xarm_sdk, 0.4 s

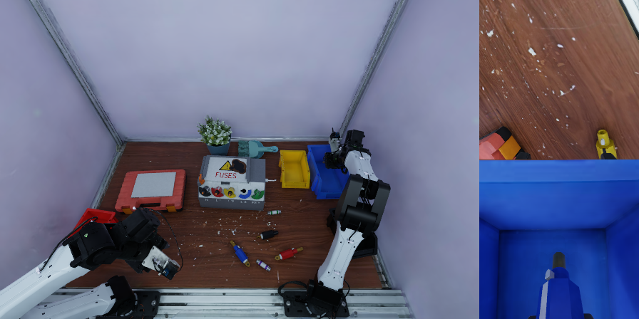R 518 -458 100, 57 1 -82, 3 -100 1, 26. L 109 176 170, 22 -27 -94, -80 50 -33, 43. Camera -117 -69 877, 64 1 -77, 0 -100 -1
right.set_servo_cartesian([518.3, -457.9, 100.3, 179.6, -34.7, 1.9])
right.set_gripper_position(244)
left.set_servo_cartesian([108.5, 175.6, 170.1, -160.7, -5.9, -124.3])
left.set_gripper_position(407)

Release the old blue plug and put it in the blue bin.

right.set_servo_cartesian([524.5, -453.4, 75.4, 180.2, -34.3, 3.5])
right.set_gripper_position(133)
left.set_servo_cartesian([108.6, 175.4, 170.2, -160.7, -5.9, -124.3])
left.set_gripper_position(410)
